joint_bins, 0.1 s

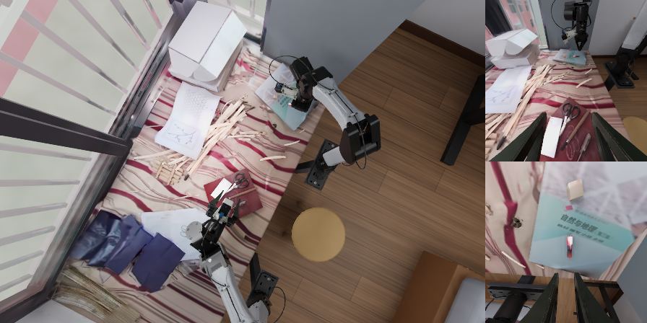R joints -38 93 66 -66 0 -41, 212 -474 85, -3 2 -100, 6 -100 -3, 24. L joints -31 96 62 -6 53 33, 292 -19 185, 0 -92 -38, -100 1 -1, 65. Camera 284 -99 1127, 3 -6 -100, -89 -45 0

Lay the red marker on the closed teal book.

128 129 129 127 128 128 69 128 128 128 128 128 128 181
